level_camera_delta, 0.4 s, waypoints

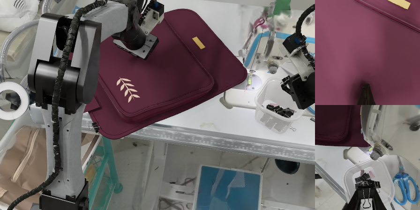R 298 672 528, -29 75 59, 85 -8 52, 18. L -36 746 700, 24 90 36, 82 2 -57, 0. Camera 821, 0 82 58, 100 0 0

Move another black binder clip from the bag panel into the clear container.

R513543495483490500494 L497509490494500502500
